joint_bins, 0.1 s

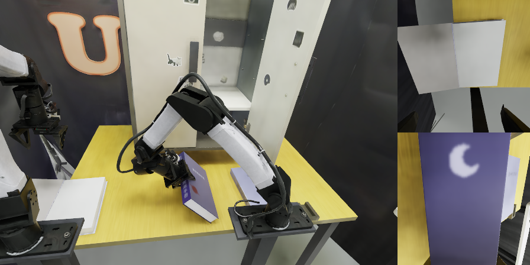R joints 57 143 88 -65 34 60, 247 -97 112, 23 -65 -72, 3 -74 68, 38. L joints 12 96 70 -65 -1 13, 283 379 272, -2 3 -100, 0 -100 -3, 91. Camera -320 -17 683, 84 -15 -52, -14 -99 7

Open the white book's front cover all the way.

129 134 136 123 128 130 178 128 128 128 128 128 128 255
